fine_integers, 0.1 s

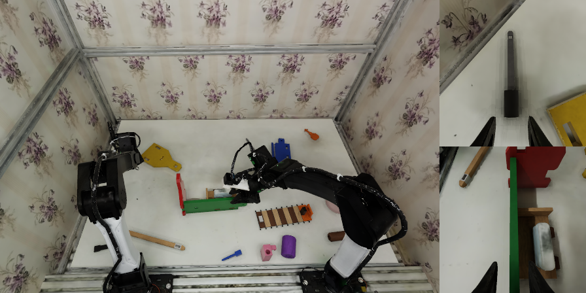R 263 0 97, -5 70 -71, 100 6 -1, 33. L 474 441 43, 53 40 -75, 59 -81 -1, 36. Camera -149 59 875, 64 -2 -77, -2 -100 0
26325,-2,9707,-17057,-18090,-6894,3336,47369,44131,4290,-26086,-8444,-9865,3578

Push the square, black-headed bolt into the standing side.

26332,2,9711,-17057,-18090,-6895,3266,48464,44885,2709,-25941,-8456,-10199,3556
